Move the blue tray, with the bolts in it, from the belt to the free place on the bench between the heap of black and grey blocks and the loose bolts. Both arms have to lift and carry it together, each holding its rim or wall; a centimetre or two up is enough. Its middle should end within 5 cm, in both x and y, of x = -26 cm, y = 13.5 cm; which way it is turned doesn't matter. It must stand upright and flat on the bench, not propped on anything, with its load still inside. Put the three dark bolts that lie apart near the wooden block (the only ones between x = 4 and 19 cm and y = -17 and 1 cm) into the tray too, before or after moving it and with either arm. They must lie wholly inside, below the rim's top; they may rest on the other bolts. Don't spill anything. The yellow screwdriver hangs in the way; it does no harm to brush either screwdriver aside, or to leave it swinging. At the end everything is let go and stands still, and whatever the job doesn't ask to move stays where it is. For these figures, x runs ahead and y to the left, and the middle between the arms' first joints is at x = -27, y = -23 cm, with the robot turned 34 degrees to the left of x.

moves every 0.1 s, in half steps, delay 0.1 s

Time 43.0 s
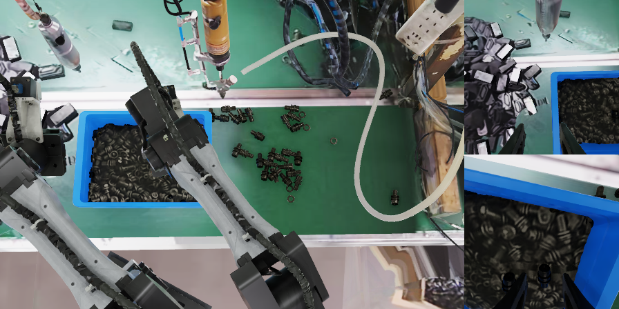C574 R471753320493596526598502521038 L420725319502582557600498500038

R559426486501506498500
R594450473501510496500
R620454476505512496500
R641452482511514496500
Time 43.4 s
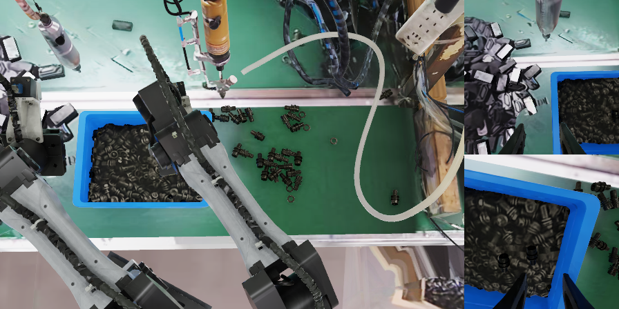C574 R479749317496597523598499517038 L420725319502582557600498500038

R645452489518514499500
R656456490522512497500
R666460489522512497500
R673462491522512495500
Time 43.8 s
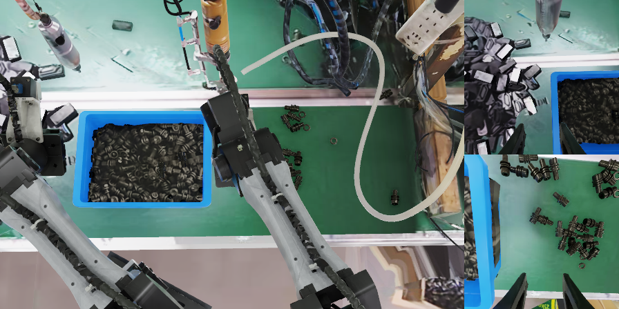C574 R508748311503597525600496505038 L420725319502582557600498500038

R677464490524512495500
R672468489523510493500
R669472486520508492500
R656486490520506492500
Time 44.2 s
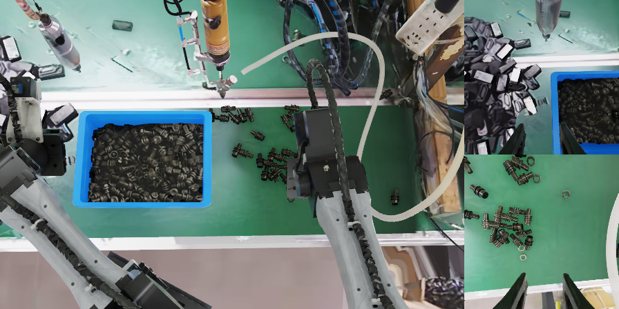C574 R538747306510595529599492492038 L420725319502582557600498500038

R648504490519504492500
R625522491517500493500
R610530496517498495500
R581526506520496496500
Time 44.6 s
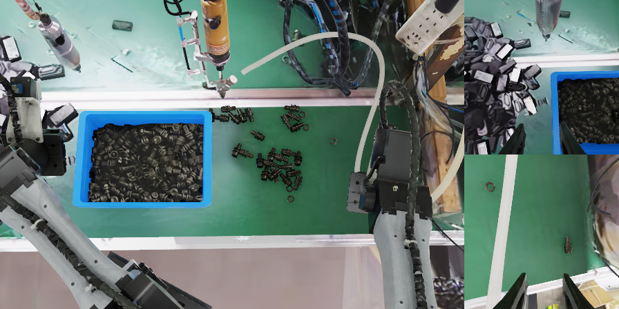C574 R560752301516594530598489484038 L420725319502582557600498500038

R565522514520496496500
R538514522518494497500
R522514523514492498500
R508508519510492499500
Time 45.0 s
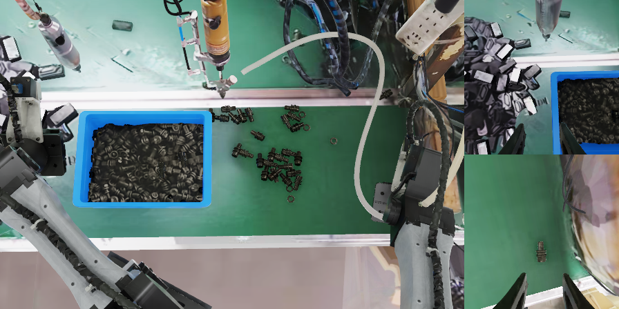C574 R570758300518592534597487482038 L420725319502582557600498500038

R502504514507494502500
R502496512507496502500
R503494510507496502500
R502494508505496503500
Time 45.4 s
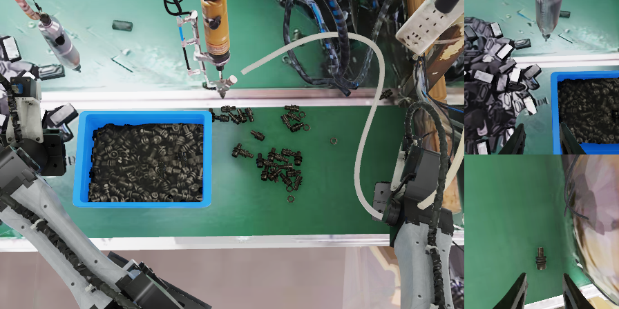C574 R570759301518592535598487483038 L420725319502582557600498500038

R502494506505496503500
R500496506
R500496506
R502496506
R501496504
R501496504
R501496504
R501496504
R501496504
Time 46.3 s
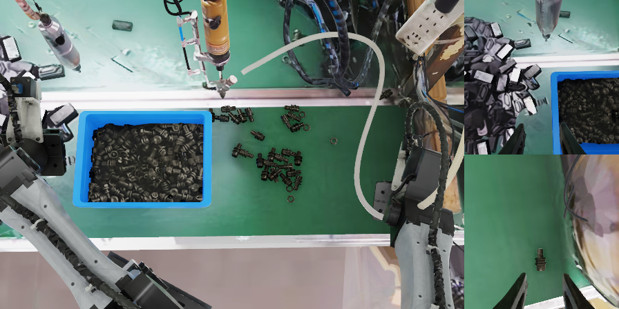C574 R570759302518591536598487484038 L420725319502582557600498500038

R499496504
R499496504
R499496502
R499496502
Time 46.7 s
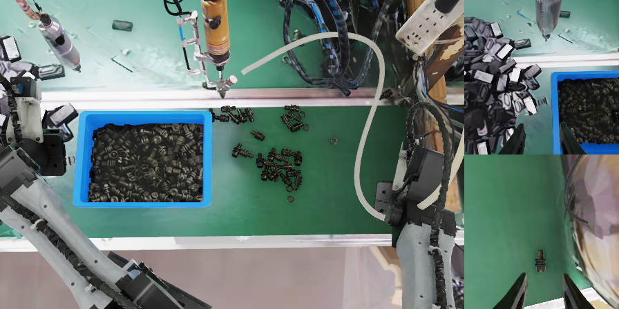C574 R570759302517591537598488484038 L420725319502582557600498500038

R501496502
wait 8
R501506502
R499518504
R499534504500498500500
R499550502
R499552502
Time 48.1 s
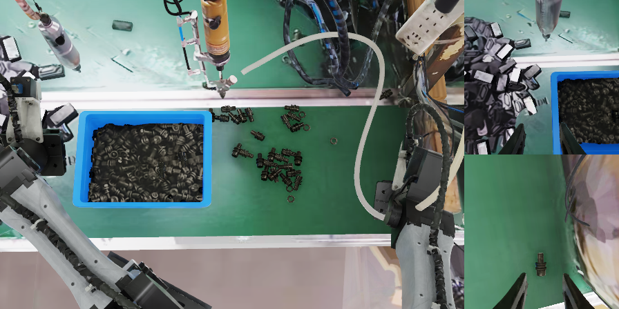C574 R570762303516591538598489485038 L420725319502582557600498500038

R501546502
R501528504
R502518506
R501512504
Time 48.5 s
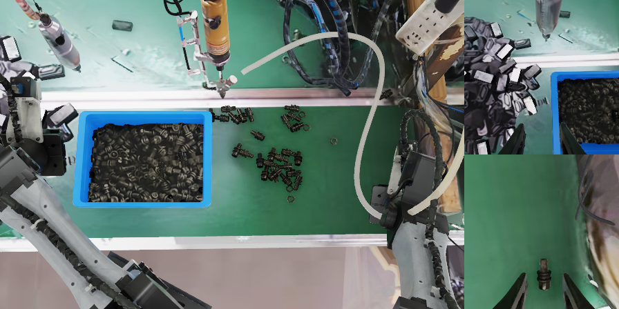C574 R570767303516591538598489485038 L420725319502582557600498500038

R501510502
R499512498
R499512496
R496512495
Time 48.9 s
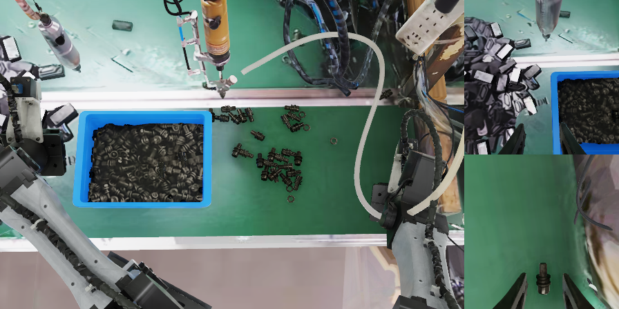C574 R571767303517591539598488485038 L420725319502582557600498500038

R498512494
R498512494
R496512495
R496512495
R498512494
R496512495
R496512495
R498512494
R498512494
R498512494
R496512495
R496512495
R498510494
R499508496
R497508497
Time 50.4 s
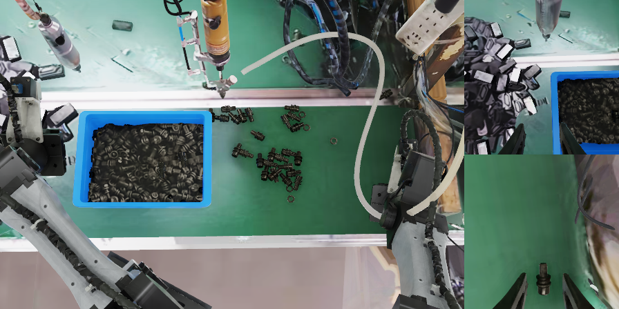C574 R571767303516591539598488485038 L420725319502582557600498500038

R497508497
R499508496
R499508496
R497508497
R497508497
R499508496498500501462
R499508496498500501462
R497508497498498501484
R499508496498500501490
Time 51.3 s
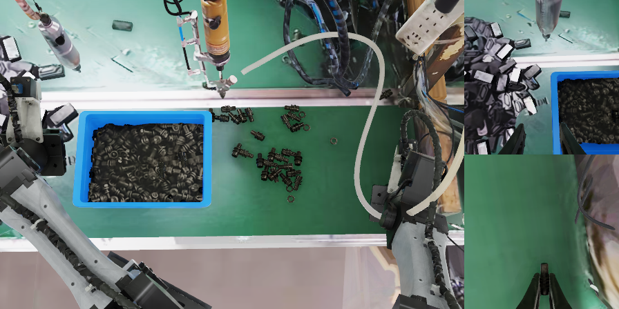C574 R571767303516591539598488485012 L420725319502582557600498500038

R499508496498500501490
R499508496498500501490
R496498495
R496488495
R493462496
R486436496
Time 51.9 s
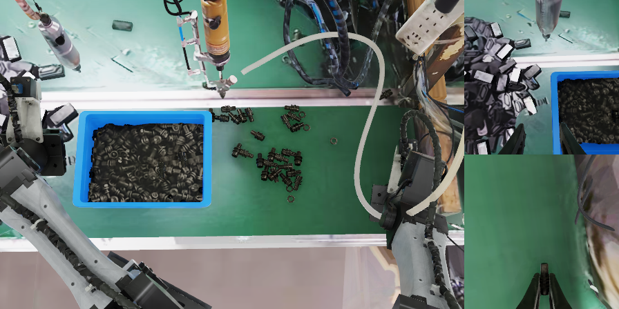C574 R571767303516591539598488486012 L420725319502582557600498500038

R460406500496498501490
R440382508501496502490
R400382510497494503490
R379394500493496504490
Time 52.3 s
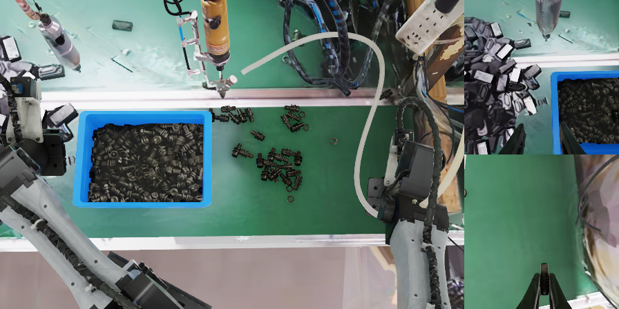C574 R565755305514591539599490489012 L420725319502582557600498500038

R355424492487498506490
R343444485485502507490
R331464487485504507490
R326480493487504506490
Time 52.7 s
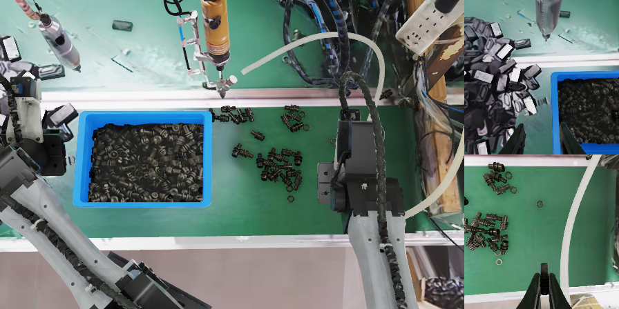C574 R535742308506592538600494500012 L420725319502582557600498500038

R324498498485504507490
R324506498485506505490
R331502502487506504490
R338496504490506503490
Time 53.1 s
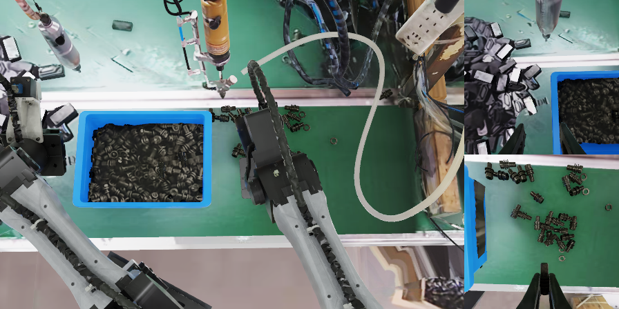C574 R503743309499595532600498507012 L420725319502582557600498500038

R359510504492508502490
R373526501492508500490
R401546497491508499490
R418556498493506498490
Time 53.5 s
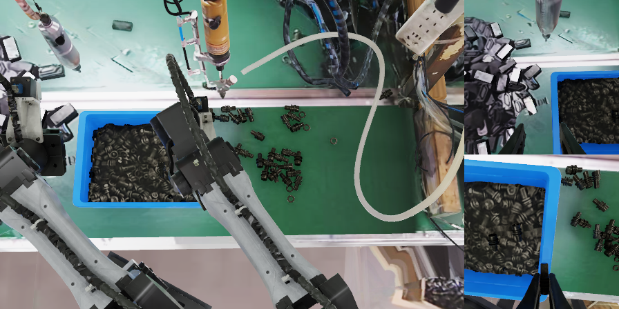C574 R479746311496596529600502509012 L420725319502582557600498500038

R449554497495506497490
R465546502
R480532508502506501490
R488524508504504501490
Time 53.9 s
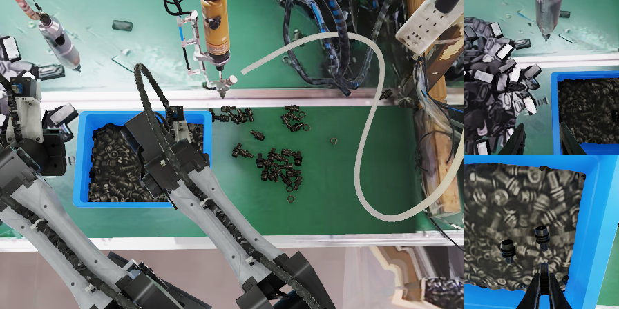C574 R472755310497597526600501508012 L420725319502582557600498500038

R492518502
R497518497
R497514497
R498512494
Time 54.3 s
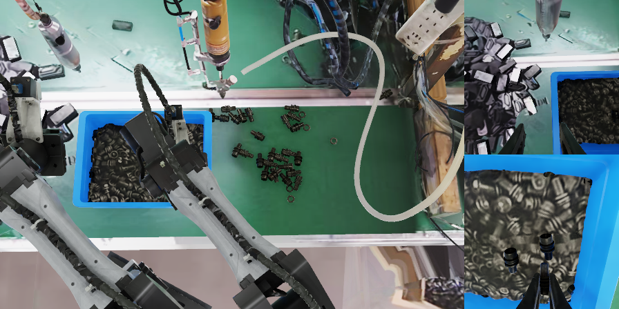C574 R472756311495596527600503508012 L420725319502582557600498500038

R500512494
R500512492
R500512492
R500512492
R500512492
R500512492
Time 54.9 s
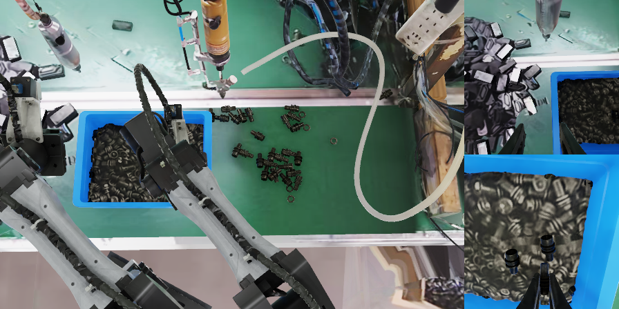C574 R471756311495596528600503508012 L420725319502582557600498500038

R502512493
R505510494
R506506498
R506502500
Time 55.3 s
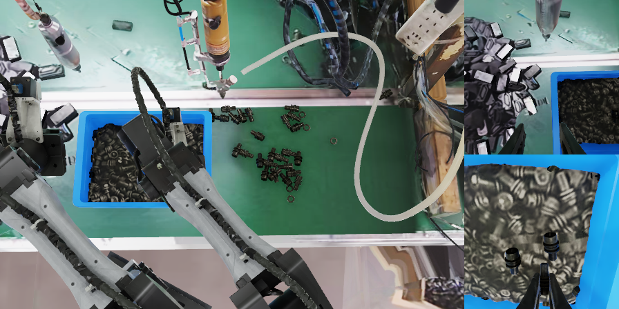C574 R471757310496596527600502507012 L420725319502582557600498500038

R504500501
R504500501
R504500501
R504500501
R504500501
R504500501
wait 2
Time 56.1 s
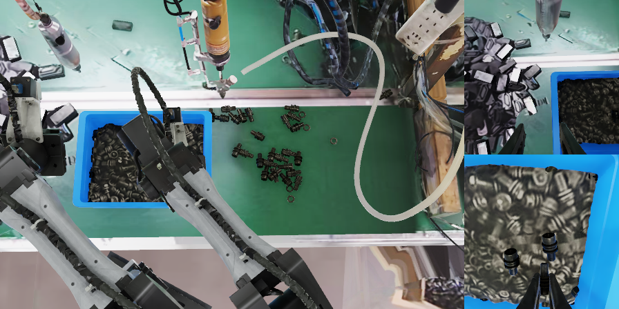C574 R471757311497596527600501507012 L420725319502582557600498500038

hold
hold
R502500499498500501526
R502500499498500501526
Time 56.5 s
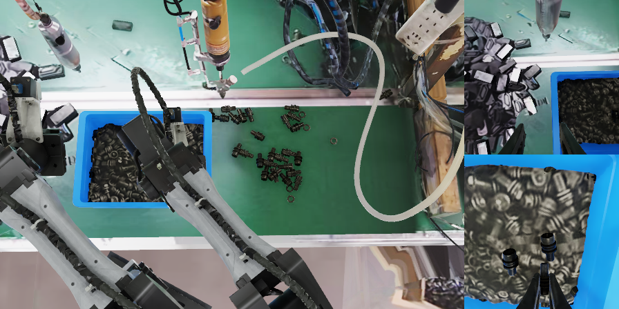C574 R472758311497596527600501507016 L420725319502582557600498500038

R500500500498500501520
R499496502
R497492505
R495490506
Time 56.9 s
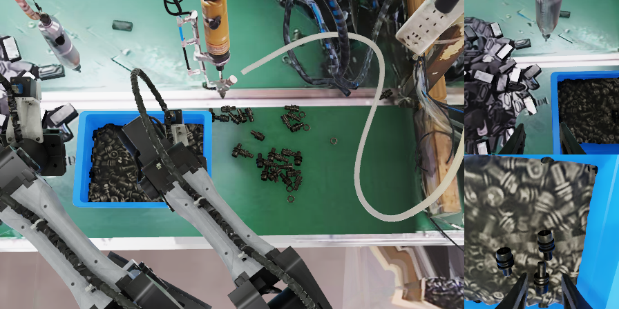C574 R472759310499597525600500507036 L420725319502582557600498500038

R495476506
R494462508
R494430508504500505500
R497404505504500505500
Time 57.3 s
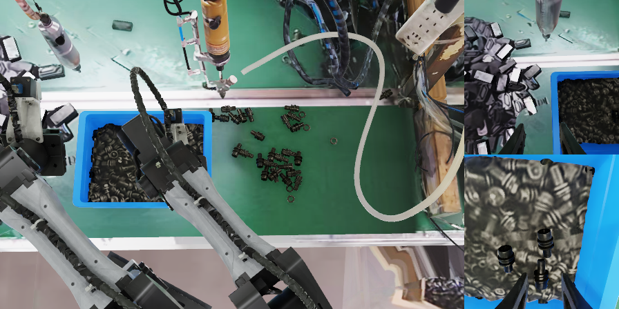C574 R472755310499597526600500507036 L420725319502582557600498500038

R519388481
R543380455
R557390441
R559398440
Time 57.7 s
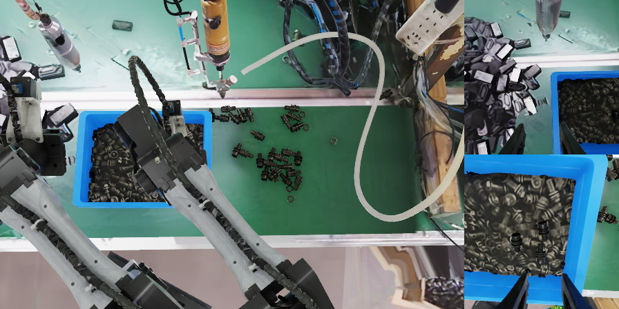C574 R475743307499597525600499507036 L420725319502582557600498500038

R540430460
R527462479
R512482492
R509486495
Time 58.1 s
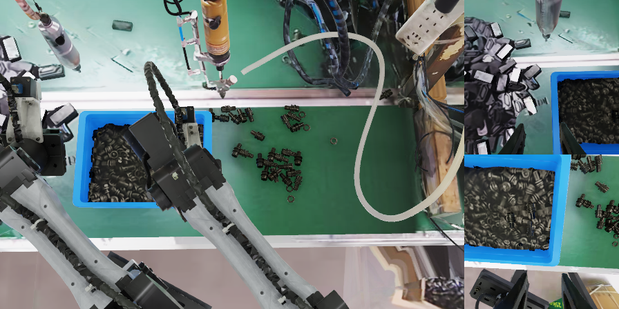C574 R479736302499597526600500506036 L420725319502582557600498500038

R508484498
R508484498
R506484498
R506484498
R506482498
R506482498
R506482498
R506482498
R506482498
R504482499504498505500
R504480499504498505500
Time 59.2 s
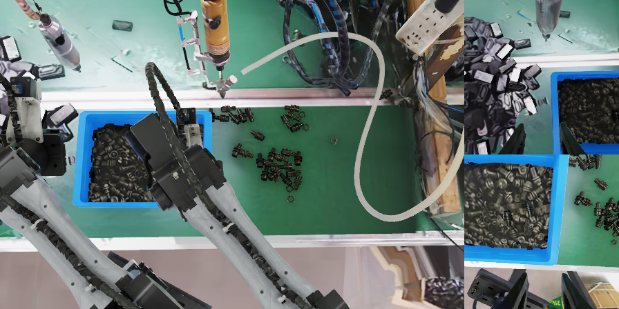C574 R479736302499597525600499506036 L420725319502582557600498500038

R502480499504498505500
R502480499504498505500
R502480499504498505500
R502480499504498505500
R502480499504498505500
R502480499504500505500
R501484498
R499492498
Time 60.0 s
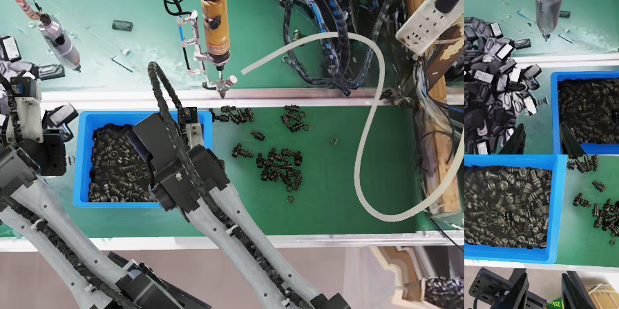C574 R480734302498596526600500507036 L420725319502582557600498500038

hold
hold
hold
hold
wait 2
